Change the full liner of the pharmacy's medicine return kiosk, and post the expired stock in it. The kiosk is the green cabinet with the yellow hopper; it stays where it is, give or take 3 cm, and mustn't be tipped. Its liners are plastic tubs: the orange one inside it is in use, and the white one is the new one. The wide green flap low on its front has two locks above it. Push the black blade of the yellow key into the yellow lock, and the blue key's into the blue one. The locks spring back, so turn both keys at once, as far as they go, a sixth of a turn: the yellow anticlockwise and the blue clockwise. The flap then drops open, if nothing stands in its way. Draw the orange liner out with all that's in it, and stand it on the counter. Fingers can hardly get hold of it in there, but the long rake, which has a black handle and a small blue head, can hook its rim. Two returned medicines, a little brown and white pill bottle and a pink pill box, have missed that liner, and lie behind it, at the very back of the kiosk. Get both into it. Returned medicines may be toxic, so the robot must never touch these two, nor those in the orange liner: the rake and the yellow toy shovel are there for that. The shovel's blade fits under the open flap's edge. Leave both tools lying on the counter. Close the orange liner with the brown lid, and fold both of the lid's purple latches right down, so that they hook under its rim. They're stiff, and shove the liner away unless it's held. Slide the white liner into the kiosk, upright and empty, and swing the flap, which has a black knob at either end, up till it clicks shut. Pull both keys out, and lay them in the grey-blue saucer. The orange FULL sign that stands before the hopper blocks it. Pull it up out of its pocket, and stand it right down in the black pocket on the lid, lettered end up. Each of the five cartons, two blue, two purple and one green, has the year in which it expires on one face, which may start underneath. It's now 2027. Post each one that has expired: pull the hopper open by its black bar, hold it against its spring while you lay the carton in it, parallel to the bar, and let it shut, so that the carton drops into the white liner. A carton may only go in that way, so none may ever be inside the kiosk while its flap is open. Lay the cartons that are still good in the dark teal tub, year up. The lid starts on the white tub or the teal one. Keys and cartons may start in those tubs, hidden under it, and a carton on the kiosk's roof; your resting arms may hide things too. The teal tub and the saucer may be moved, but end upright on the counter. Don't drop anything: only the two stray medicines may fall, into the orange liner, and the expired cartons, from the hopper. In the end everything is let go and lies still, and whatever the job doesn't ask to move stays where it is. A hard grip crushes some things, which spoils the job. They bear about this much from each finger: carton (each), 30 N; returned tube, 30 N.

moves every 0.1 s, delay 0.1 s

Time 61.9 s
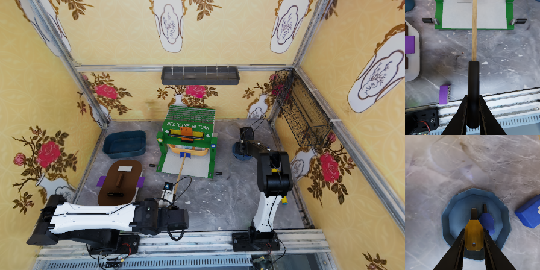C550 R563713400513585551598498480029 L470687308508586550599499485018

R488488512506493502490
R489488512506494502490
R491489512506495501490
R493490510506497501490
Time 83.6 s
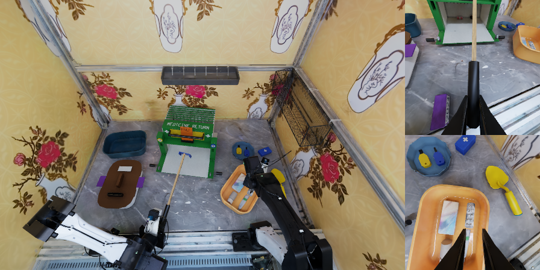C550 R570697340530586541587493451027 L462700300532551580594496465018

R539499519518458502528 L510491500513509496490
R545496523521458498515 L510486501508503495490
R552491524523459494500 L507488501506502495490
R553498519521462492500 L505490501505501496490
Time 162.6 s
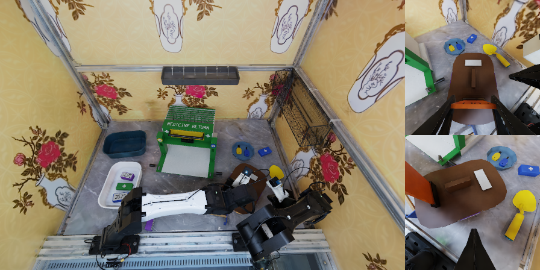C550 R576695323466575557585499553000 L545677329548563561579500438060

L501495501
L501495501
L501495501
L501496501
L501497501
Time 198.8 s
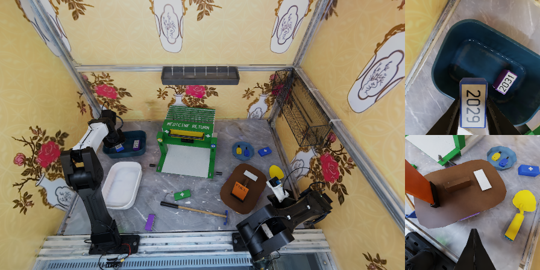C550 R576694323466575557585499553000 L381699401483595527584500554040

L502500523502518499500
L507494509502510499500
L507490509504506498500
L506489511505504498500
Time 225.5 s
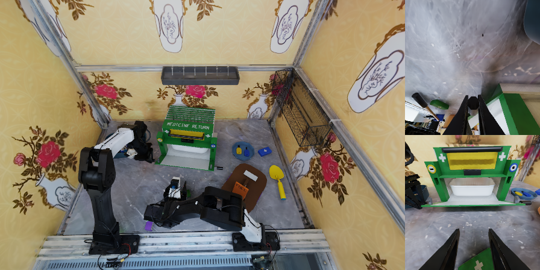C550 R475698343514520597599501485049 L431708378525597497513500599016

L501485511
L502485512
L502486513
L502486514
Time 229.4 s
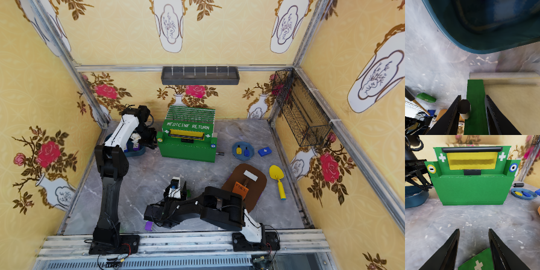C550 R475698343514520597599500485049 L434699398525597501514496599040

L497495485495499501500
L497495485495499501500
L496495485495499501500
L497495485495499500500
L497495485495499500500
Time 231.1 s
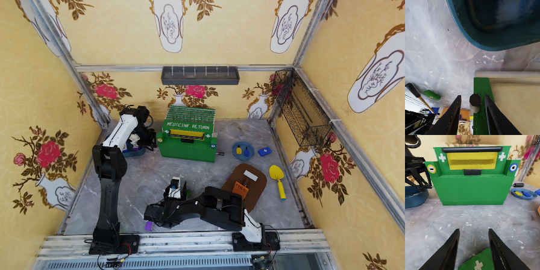C550 R475698343514520597599500485049 L433697394525597497515499599040

L500503502
L500503502
L500505501
L500505501
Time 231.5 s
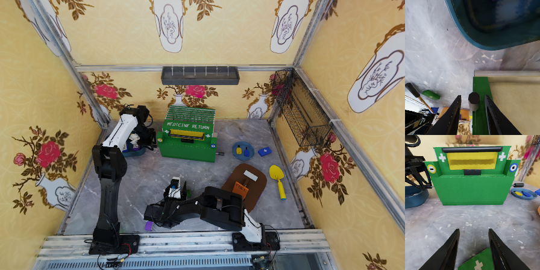C550 R475698343514520597599500485049 L433697394525597498514498599040

L500505500
L500505500
L500504500
L500503500
L500502501
hold
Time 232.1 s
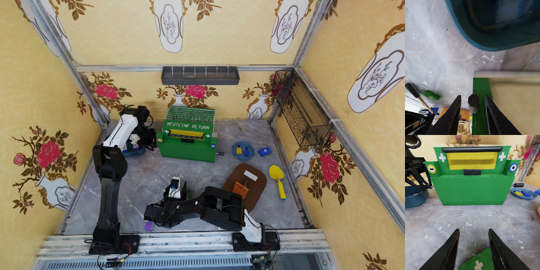C550 R475698343514520597599500485050 L433698394525597498514499599040

hold
hold
hold
hold
R497509496487493500540 L495475501506500499500
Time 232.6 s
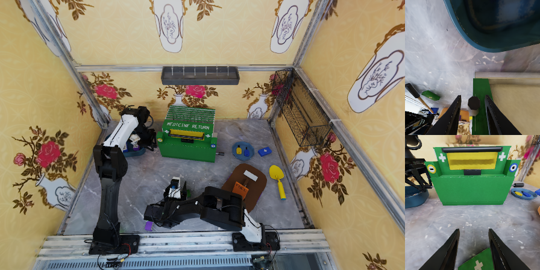C550 R475698343514520597599500485050 L433698394524597497514499599040

R494517491474486501540 L491452501510501499500
R493518486465480501523 L492428506519501497500
R488513484462476503500 L493408510528501496500
R487513484461475502500 L506403511537502493500
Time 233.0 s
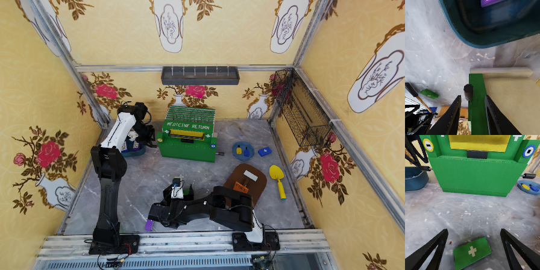C550 R476702340505541591600495497090 L432689397525597506514490599040

R490516484461474500500 L520404515545504491500
R493514486465476499500 L528427510548504491500
R497511488469477498500 L532447507550503491500
R499507491480484498500 L537464501551503490500
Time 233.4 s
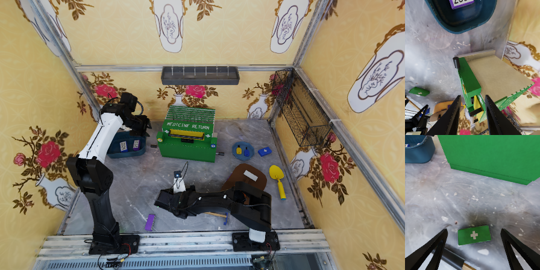C550 R476704338488570570598499518091 L435667395531587538514456589040

R499504493489489498500 L537464503555502488500
R496501493495493500500 L537459502559501486500
R496499496497496501500 L536452501561500485500
R496497497498497502500 L535448497562499484500
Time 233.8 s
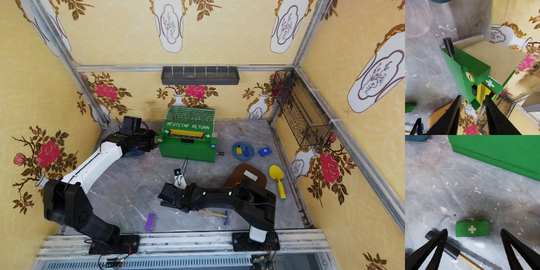C550 R477706336486579560596498527091 L447671387540566564513427567040

R496496498499498503500 L533446492562499483500
R495496499499498503500 L529463489553499486500
R496496499500499503500 L524479485545499489500
R496496500 L514475490535499491500
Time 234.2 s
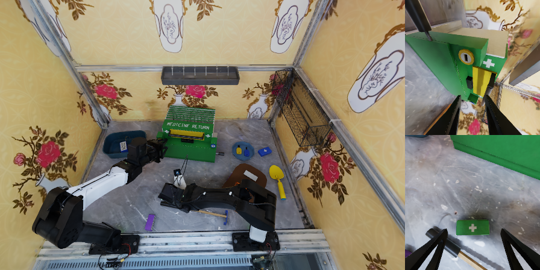C550 R477707336485580558596498528091 L458673382547534582508406534040

R497497501 L504466499527498493500
R498499501 L498456505522497494500
L497462503517498495500
L497473500512498497500
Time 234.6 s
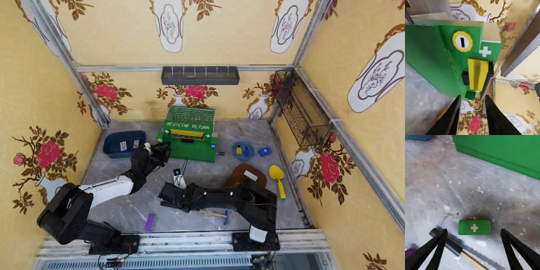C550 R476706336483579559596500529091 L461672380548517586504402518040

L497478499510499498500
L498483498508499499500
L498486498506500499500
L499490498504500499500
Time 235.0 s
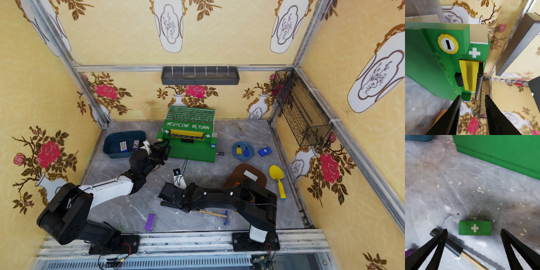C550 R475706336482579559596500529091 L461668381547511588502401511040

L499493498
L500498498
hold
L500502500
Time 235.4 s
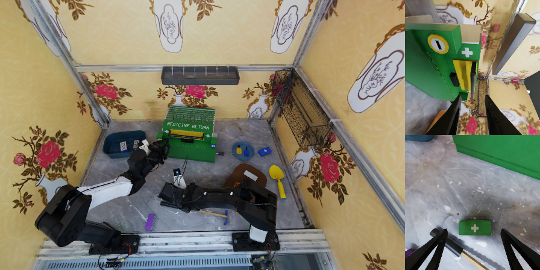C550 R475706336482579559596500529091 L460666380547507588501400507040

L500502500
L501502500
L501502500
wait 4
R501507501 L507496513501500500500
R501514501 L513490525503500500500
R501520502 L516490530
R499524503500499500500 L514492528
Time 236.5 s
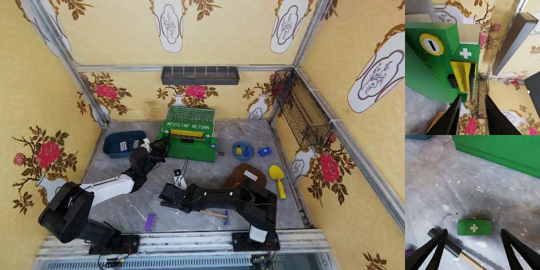C550 R476707336482579559596500529091 L462665384547507588501400507040

R498520504 L511496521
R498514504 L510498519
R497507503 L509504517500500501500
R497506503 L508511516499500501500
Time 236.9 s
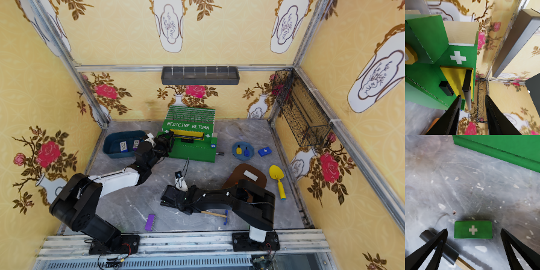C550 R476711336482579559596500529091 L465664390547506588501400506040

R498506502 L506509511
R499507502 L504505508
R499506501 L503498506
R499504501 L503496506
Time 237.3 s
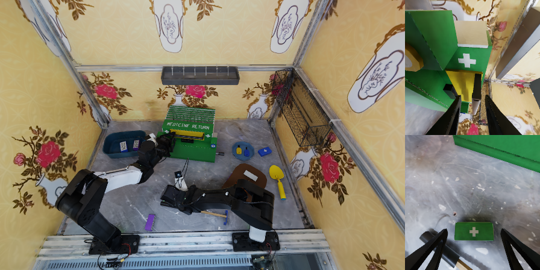C550 R476712336482579559596500529091 L466668392547509588503400509040

L503496505
L503496505
L502496505
L502498503
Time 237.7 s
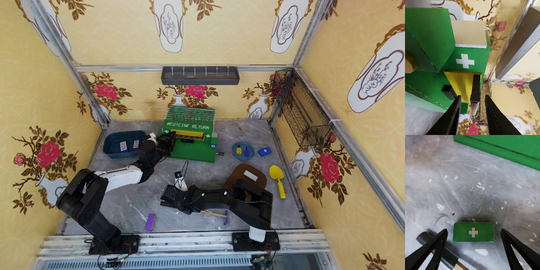C550 R476713336482579558596500530091 L466667393547509588502400508040

L501498501
hold
hold
hold
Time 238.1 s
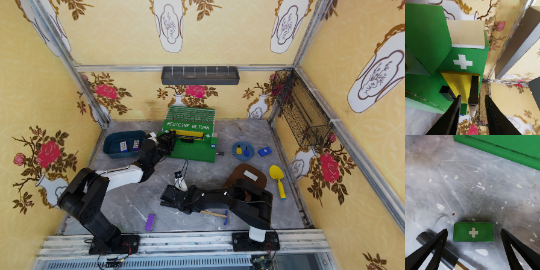C550 R476713336482579558596500530091 L467667393547508588502400507040

hold
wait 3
R501505500
R500510500
R500515500
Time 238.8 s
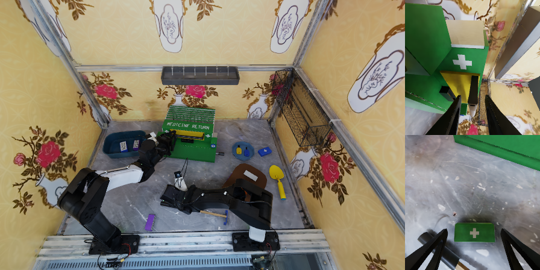C550 R475713337482579558596500530091 L467667393547507588502400507040

R502518499
R504519498
R505520498
R504515498
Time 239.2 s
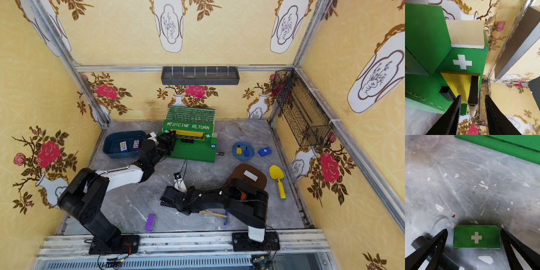C550 R475717337482579559596500530091 L467667393547507588502400507040

R504510498
R504506498
R505505498
R506505497
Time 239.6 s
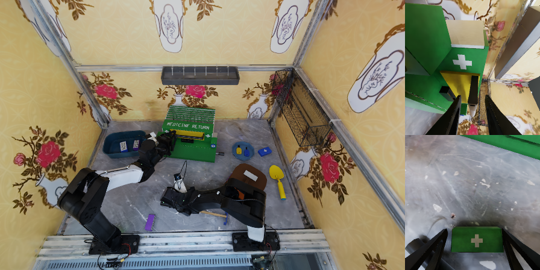C550 R474719337481579559595501530091 L467667393547507588502400507040

R506506497
R506505498
R503502498
hold
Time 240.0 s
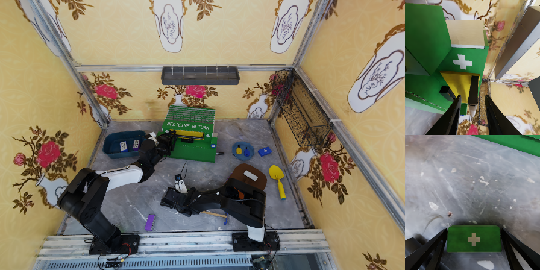C550 R476720337482579558595500530091 L467667393547507588502400507040

hold
hold
R500499500500500500495
R500499500500500500495
R500499500500500500494
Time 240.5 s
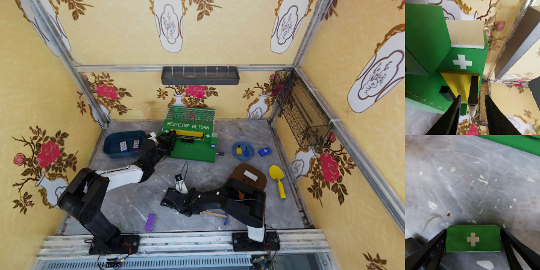C550 R476721336482579558595500530090 L467667393547507588502400507040

R500499500500500500494
R500499500500500500494
R500499500500500500494
R500499500500500500495
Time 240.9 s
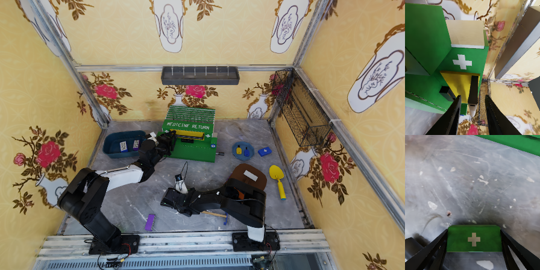C550 R476721336482579558595500530082 L467667393547507588502400507040

R500499500500500500495
R500499500500500500495
R499478500500500501507
R497457500501500502500
R496443503501500504500
